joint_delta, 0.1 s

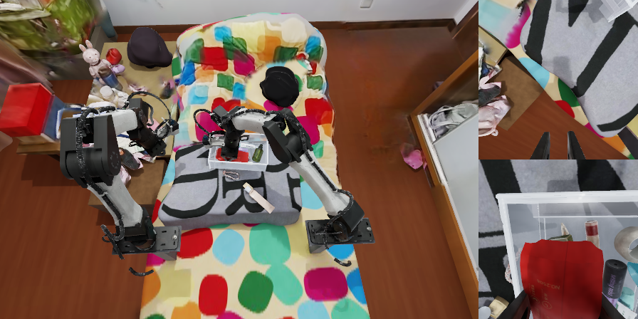R joints 42 155 119 -52 -9 -41, 361 47 69, -7 16 -98, 99 -12 -9, 54. L joints 3 104 59 -39 10 53, 326 300 174, 12 -16 -98, -77 -64 1, 16. Camera -174 21 996, 48 -2 -88, -4 -100 0

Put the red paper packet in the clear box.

R499500496554516502486 L500500500500500500501
